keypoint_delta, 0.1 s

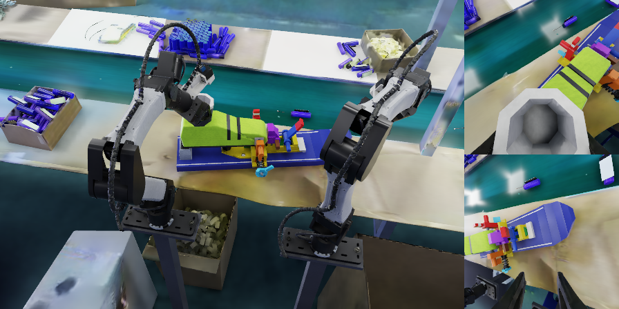R 336 781 811, -35 81 48, 86 48 -18, 38. L -91 776 870, 42 74 53, 73 7 -68, 66. Camera 970, 0 74 67, 100 0 0

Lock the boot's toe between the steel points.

R500500500496498501504502499 L501501499514503484482500515
